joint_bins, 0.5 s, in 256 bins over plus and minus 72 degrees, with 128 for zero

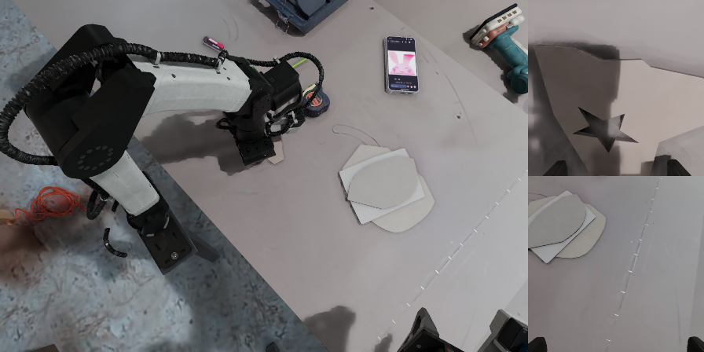R joints -12 60 47 -37 -27 -28, 294 -214 190, 66 32 -68, 44 -90 0, 93. L joints 3 95 50 -45 0 17, 258 246 17, 0 0 -100, -24 -97 0, 66. Camera 112 -8 699, 18 26 -95, 82 -58 0

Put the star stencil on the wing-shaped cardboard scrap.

128 128 128 128 128 128 255 128 128 128 128 128 128 107
